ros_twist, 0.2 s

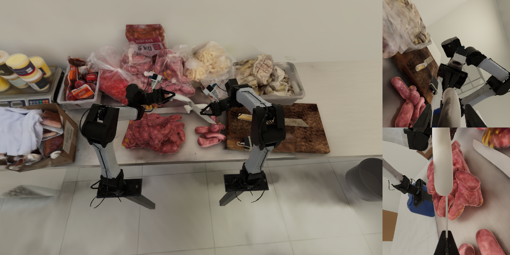R 307 -110 176, -9 91 -39, 71 -22 -67, 2. L 385 30 222, 6 -100 6, -48 2 88, 39. Camera -190 -36 915, 49 -2 -87, -4 -100 -1

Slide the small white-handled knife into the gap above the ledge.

right_twist: {linear: {x: 0.002, y: -0.002, z: 0.002}, angular: {x: 0.00, y: 0.00, z: 0.00}}
right_gripper: {position: 0.000}
left_twist: {linear: {x: -0.004, y: 0.000, z: 0.000}, angular: {x: 0.00, y: 0.00, z: 0.02}}
left_gripper: {position: 0.000}
